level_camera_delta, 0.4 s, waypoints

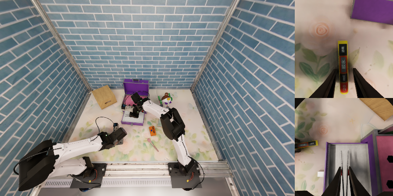R -133 728 418, -56 83 5, 8 0 100, 19. L -216 782 246, -4 91 42, 99 -1 10, 39. Camera 801, 1 77 64, 100 -1 0

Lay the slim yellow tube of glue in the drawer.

R500500500500500500499 L496504500500499500476
